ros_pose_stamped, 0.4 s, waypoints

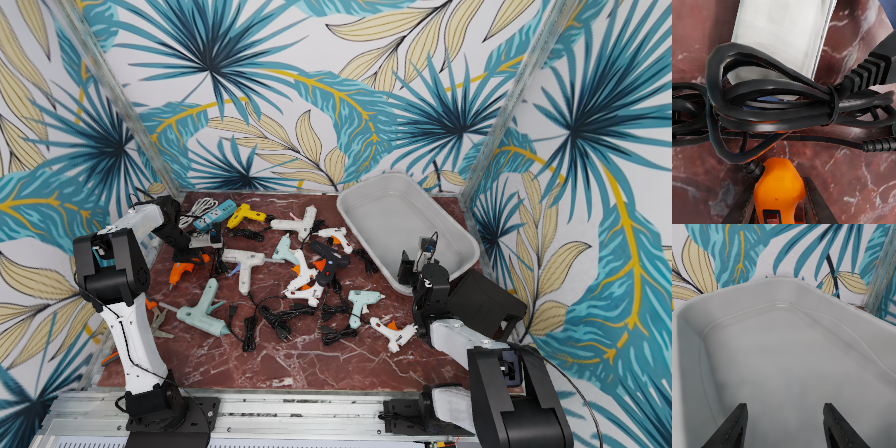R 375 -295 140, 96 -4 -28, -5 -100 -3, 53. L 420 365 25, 2 -26 -96, -98 -20 4, 28. Camera -65 -66 832, 62 -1 -78, 1 -100 1
right_pose: {position: {x: 0.3745, y: -0.2949, z: 0.1403}, orientation: {x: 0.801, y: -0.028, z: 0.598, w: 0.001}}
right_gripper: {position: 0.0530}
left_pose: {position: {x: 0.4204, y: 0.3646, z: 0.0255}, orientation: {x: 0.771, y: -0.623, z: 0.089, w: 0.098}}
left_gripper: {position: 0.0282}

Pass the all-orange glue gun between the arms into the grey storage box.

right_pose: {position: {x: 0.3277, y: -0.2319, z: 0.1889}, orientation: {x: 0.736, y: 0.074, z: 0.662, w: -0.123}}
right_gripper: {position: 0.0533}
left_pose: {position: {x: 0.4057, y: 0.3127, z: 0.1494}, orientation: {x: 0.838, y: -0.489, z: 0.152, w: 0.187}}
left_gripper: {position: 0.0000}
